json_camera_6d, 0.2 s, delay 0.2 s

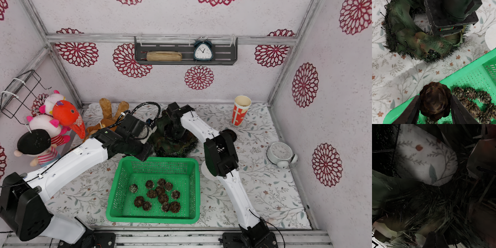R -67 97 997, -28 59 76, 93 35 7, 0. L -158 106 819, 28 23 93, 84 41 -35, 38. Camera 873, 1 -65 -76
{"right": {"position": [-0.067, 0.097, 0.997], "rotation": [0.229, -0.728, 0.647, 0.933, 0.354, 0.068], "gripper": 0.000}, "left": {"position": [-0.158, 0.106, 0.819], "rotation": [0.466, -0.881, 0.078, 0.841, 0.413, -0.351], "gripper": 0.038}}

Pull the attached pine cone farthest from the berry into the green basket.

{"right": {"position": [-0.059, 0.121, 1.014], "rotation": [0.234, -0.705, 0.669, 0.946, 0.325, 0.012], "gripper": 0.000}, "left": {"position": [-0.140, 0.225, 0.821], "rotation": [0.504, -0.837, 0.211, 0.847, 0.432, -0.309], "gripper": 0.000}}
